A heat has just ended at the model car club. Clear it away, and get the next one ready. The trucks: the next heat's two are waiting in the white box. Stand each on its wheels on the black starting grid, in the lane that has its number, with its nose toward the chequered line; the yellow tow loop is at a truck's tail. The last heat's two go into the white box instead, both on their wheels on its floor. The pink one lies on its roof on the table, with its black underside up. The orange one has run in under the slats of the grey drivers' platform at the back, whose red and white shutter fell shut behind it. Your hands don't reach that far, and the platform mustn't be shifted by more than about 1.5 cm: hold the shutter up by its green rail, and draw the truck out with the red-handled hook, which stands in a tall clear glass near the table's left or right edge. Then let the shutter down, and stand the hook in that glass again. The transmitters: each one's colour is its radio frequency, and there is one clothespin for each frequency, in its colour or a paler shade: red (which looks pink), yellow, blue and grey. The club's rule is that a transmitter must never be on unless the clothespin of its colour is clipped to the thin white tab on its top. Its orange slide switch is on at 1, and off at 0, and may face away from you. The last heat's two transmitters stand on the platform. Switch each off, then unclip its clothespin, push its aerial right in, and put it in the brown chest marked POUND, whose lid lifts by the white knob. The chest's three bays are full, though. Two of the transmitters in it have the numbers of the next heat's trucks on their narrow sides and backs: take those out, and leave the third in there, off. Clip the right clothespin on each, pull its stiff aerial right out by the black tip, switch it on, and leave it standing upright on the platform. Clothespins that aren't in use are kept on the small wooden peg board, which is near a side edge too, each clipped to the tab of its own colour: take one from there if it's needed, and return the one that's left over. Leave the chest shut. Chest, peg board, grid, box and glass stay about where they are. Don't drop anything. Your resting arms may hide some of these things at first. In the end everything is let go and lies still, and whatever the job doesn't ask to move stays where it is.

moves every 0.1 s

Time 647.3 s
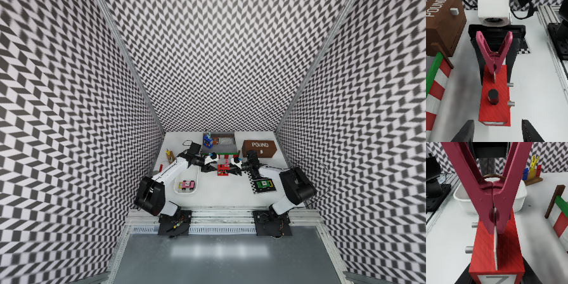C551 R522691348404527500500501600034 L505678346586551501502499400046

L503496504502501488500
L504492504503501492500
L504491503503501495500
L503494501501501497500
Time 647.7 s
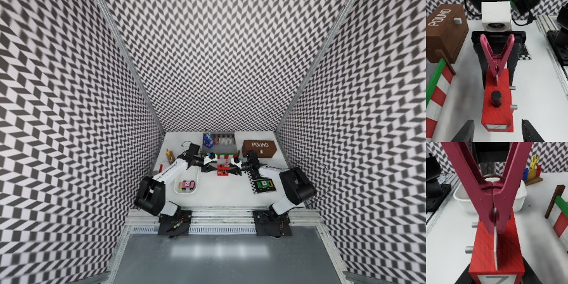C551 R522691348404527500500501600034 L506678347589545501501500400046

L502496500
L501496500
L501497501
L501498501
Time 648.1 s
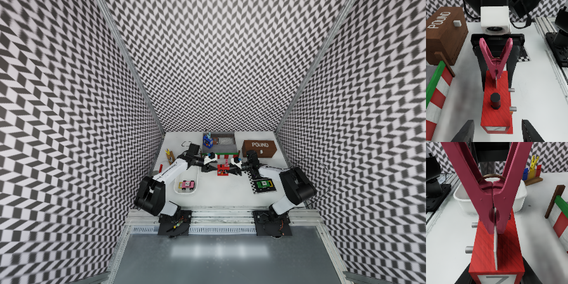C551 R522691348404527500500501600034 L506677347590544501501500400046

hold
hold
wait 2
L503499501
L507499501
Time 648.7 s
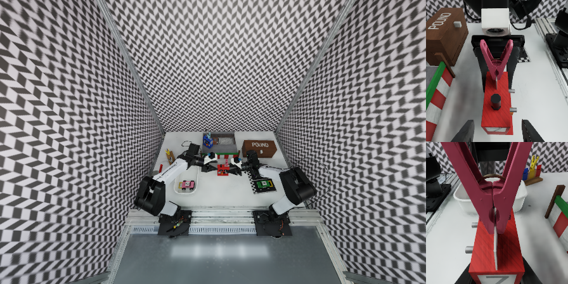C551 R522691348404527500500501600034 L506677347590543501501500400046

L513499502
L518499503501500499500
L523501504
L524502507
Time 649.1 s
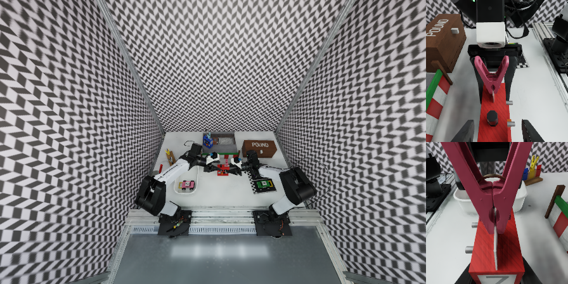C551 R522691348404527500500501600034 L511676346591541499499500400046

L517504509500497502500
L510502510501497502500
L504501510502497502500
L503502508502497502500
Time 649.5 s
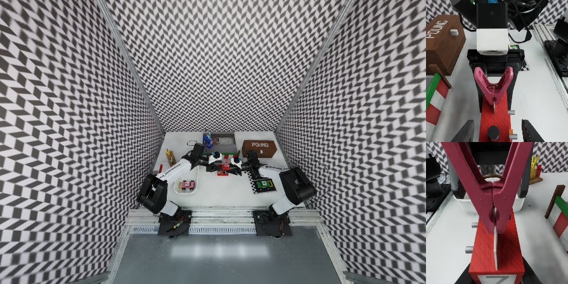C551 R522691348404527500500501600034 L514675347591541499499499400046

L502503507501498502500
L502504506501498502500
L502503505
L501502503
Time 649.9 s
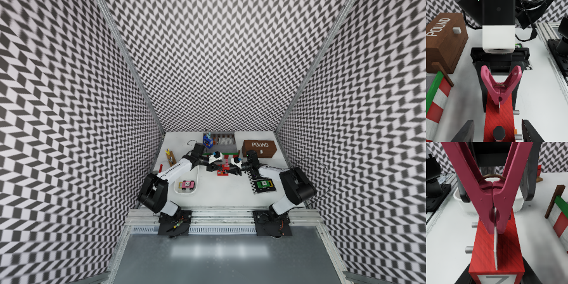C551 R522691348404527500500501600034 L514676348591542501501500400046

L501501501501499501460
L501500501501500500460
L500500500500500500475
L499500501500500500490
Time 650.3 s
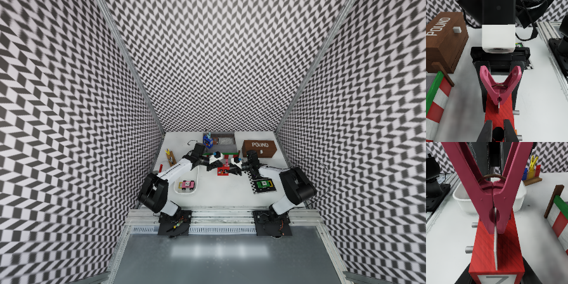C551 R522691349404527500501501600034 L515676348590543501501500400010

L500500501500500500491
L500500501500500500491
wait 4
L499497500
L499494500
R499503499 L500491500
R499506499 L500489499
R499510499 L500487499
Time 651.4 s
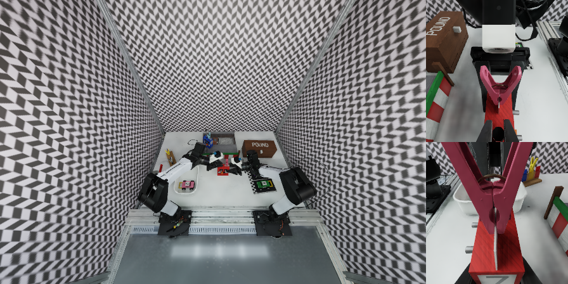C551 R522690349403526500501501600034 L515676348590543501501500400010

R500514499 L500485499
R500517499 L500484499
R500520499 L500482499
R500522499 L499481499
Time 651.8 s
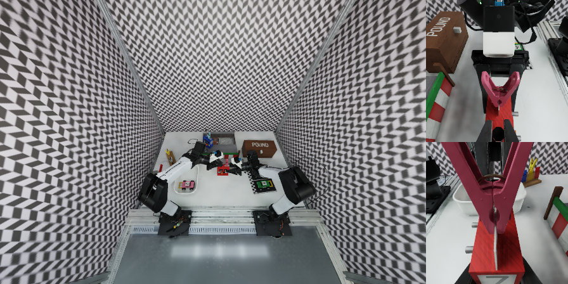C551 R522691349403525500501501600034 L515674348590544501501500400010

R500523498 L500480499
R500523498 L500480498
R500523498 L500479497
R500523498 L499478498501500497490
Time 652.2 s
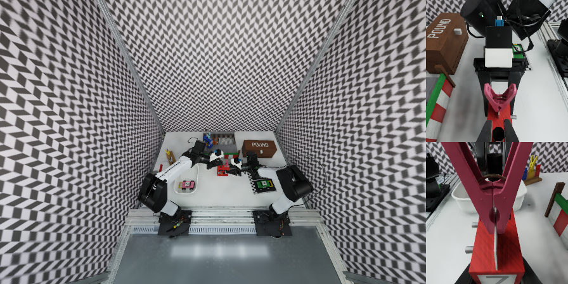C551 R522694349403525500501501600034 L515672349589545500501499400010

R500524498 L499477497502500497490
R500524498 L499477497502500497490
R500524498 L500476496502500497490
R501523498 L499479497502500497490
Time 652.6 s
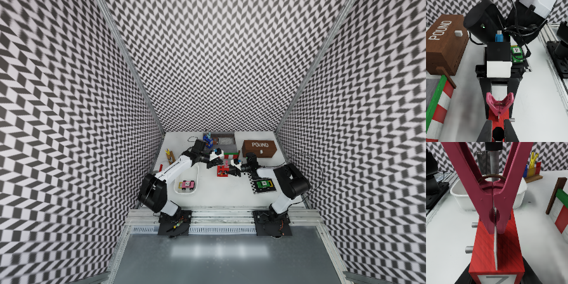C551 R522697349403525500501502600034 L515670349589545500501499400010

R501523498 L499483497502500497490
R501518498 L499486497502500497490
R501514497 L499488496502500497490
R501511497 L499488496502500497490
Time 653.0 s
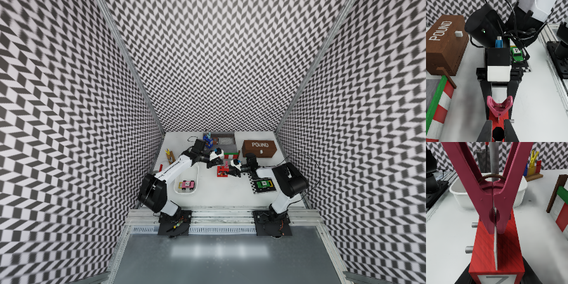C551 R522698349403525500501501600034 L515670349589545500501499400010

R501509497 L499488496502500497490
R501509497 L499488496502500497490
R501509497 L499488496502500497490
R501509497 L499489497502500497490
R501509498 L500491497
R501508498 L500495498
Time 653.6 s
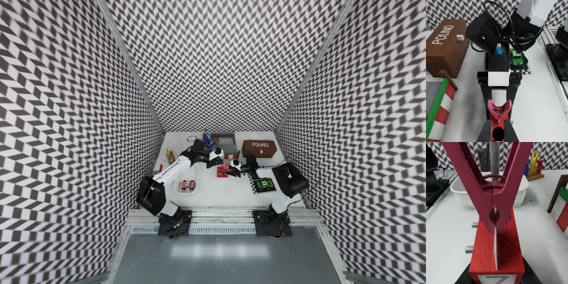C551 R522698349403525500500500600034 L515667348590544501501500400010

R501508499 L501498499
R501507499
R501506500
R501506500
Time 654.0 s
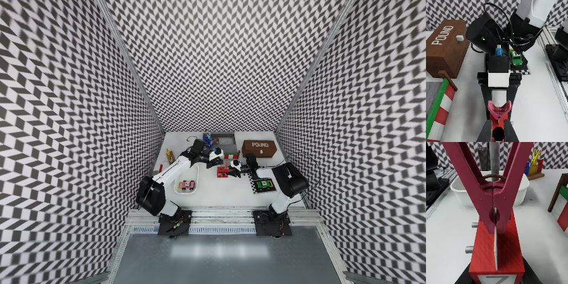C551 R522699348403526500500500600034 L515667348590543501501500400010

R500505500
R500505500
R500505500
R501505500
R500504500
R500504500
R500504500
R501504500
R501504500 L501498500
R501503500 L501498500
R501503500 L501498500
R501503500 L501498500
R501503500 L501498500
R501503500 L501498500
R500503500 L501497500
R500502500 L501497500
L501497500
L500497500
R500500500 L501498500
R500498499 L501500500
L501500500500500499527
R500498500 L501500500500500499527
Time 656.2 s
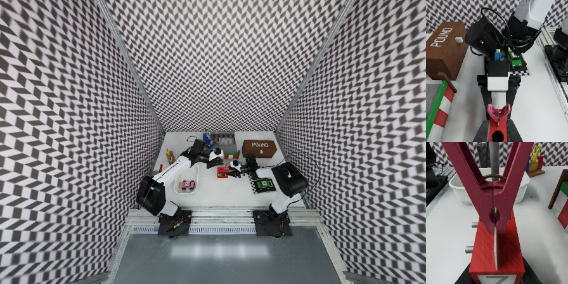C551 R522702347404529500501502600034 L516666348592540500499502400026

R500496500 L500502500500499500520
R497482506503500505490 L495512500496497506500
R496474509505499507490 L493519499494495509500
R495473509505499508490 L493521499493495509500
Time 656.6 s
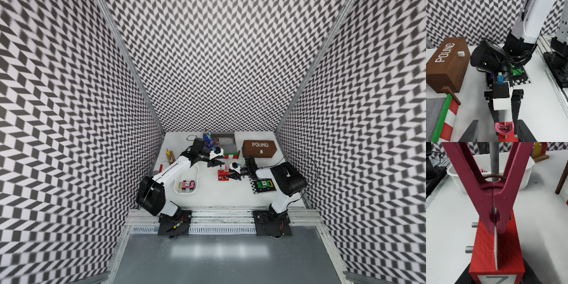C551 R523706346406533500502505600034 L517663348594535499497506400036

R495473509506499508490 L493520499493495509500
R495473508506499508490 L494518499494496508500
R496476507505498507490 L480518498494497507506
R497481505505498505490 L467517498496498505506
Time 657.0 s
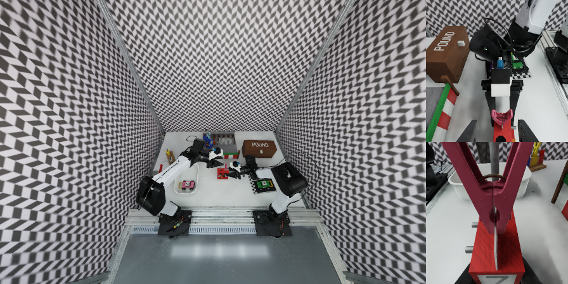C551 R522702347404528500501502600034 L513666349591541502501502400040

R499488503503499503490 L466513498498499503500
R500496500 L470521493499502501536
R501500499 L476530488498505499536
R501501500 L481533487498506499519
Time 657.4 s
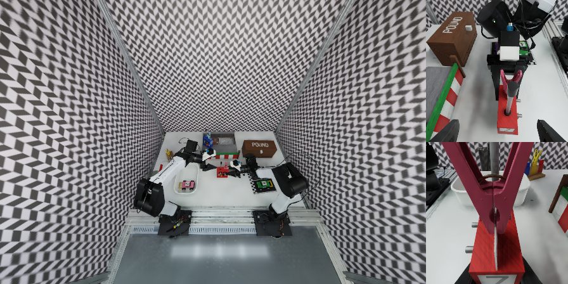C551 R521699348403526500499500600034 L503672350590544506506501400077

L485536492497504499528
R501501500 L490538496497502499528
R501501500 L492545499496501500514
R501501500 L496535500497501500500
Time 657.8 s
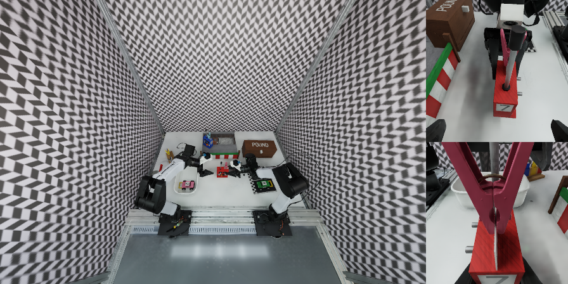C551 R521698348403526500499499600034 L498684349588547504507496400105

R501501500 L501529504498500500500
R501501500 L504524506498499500500
R501502500 L505528506496497501500
R501502500 L504529505495496502500
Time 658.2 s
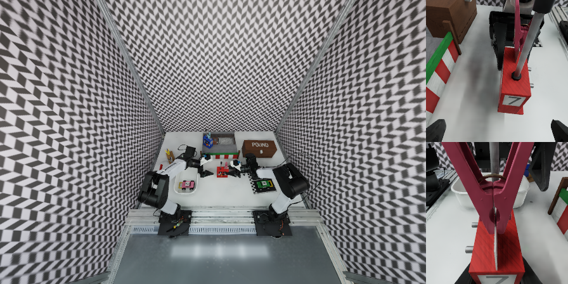C551 R521698348403526500499499600034 L498690352588548506510495401105

R501502500 L503525504495496502500
R501502500 L504520503496497502500
L504518502496498502500
L504518500496498501500
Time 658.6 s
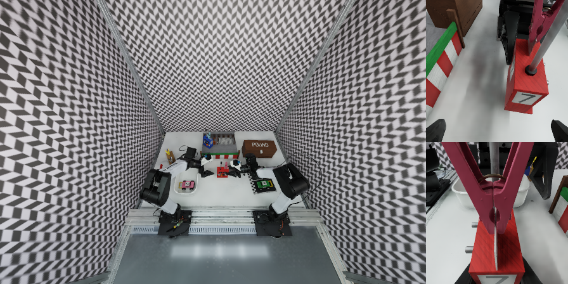C551 R521698348403526499499501600034 L498694354587549509514493401105

R501501501 L503517498496499501500
R501499501 L503514497496500501500
R501498501 L503511497497501501500
R500497501 L503510496
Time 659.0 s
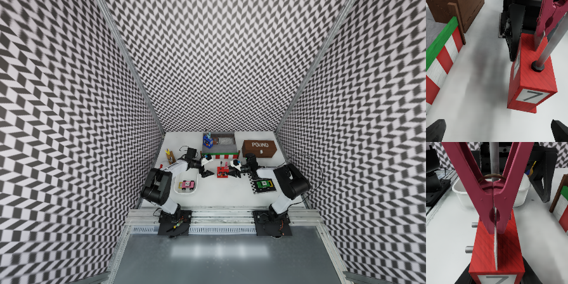C551 R521697347404526499500501600034 L498696354586550509515492401105

R500497501 L503509496
R500497502 L503508496
R500497502 L502507496
R500498501 L501505497
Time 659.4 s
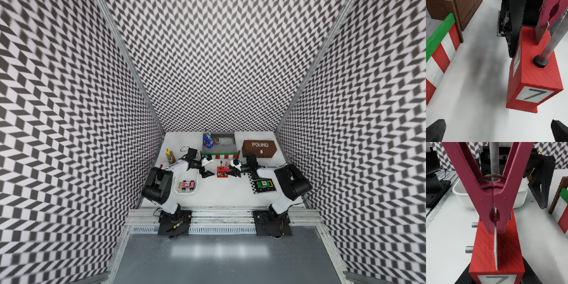C551 R521696348404526499500501600034 L499697354586551508514491401105

L500503498
L500502498
hold
hold
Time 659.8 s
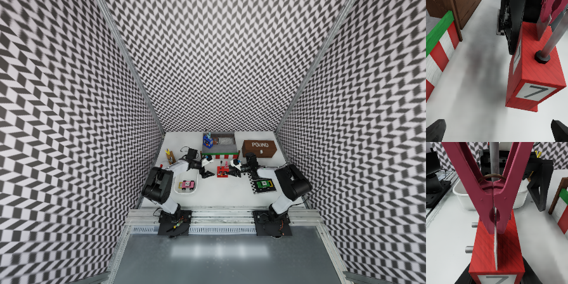C551 R521696348404526499500501600034 L499698353586551507514490402105

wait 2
L503501499
L506502499
L511505498
L514507498
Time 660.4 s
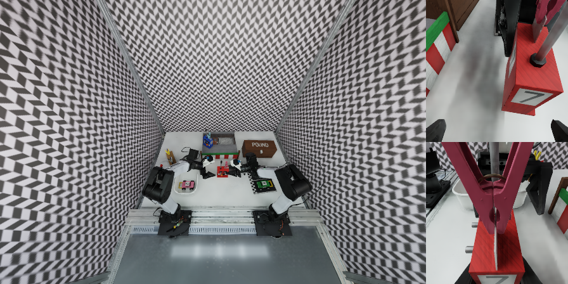C551 R521696348404527500500501600034 L501699352586550506512490401105

L515508500
L514508503
L511505506501497501500
L507504508501497501500
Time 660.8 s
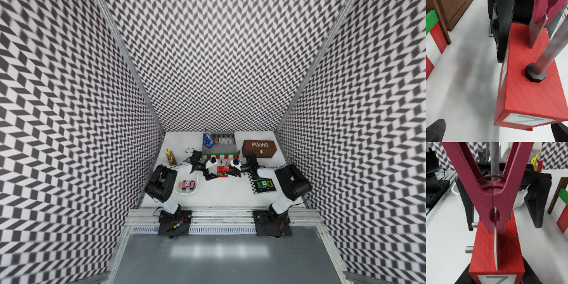C551 R521696348404527500500501600034 L506701351586550504511489401105

L504502510501497501500
L502501513501497501500
L503500516
L503496521
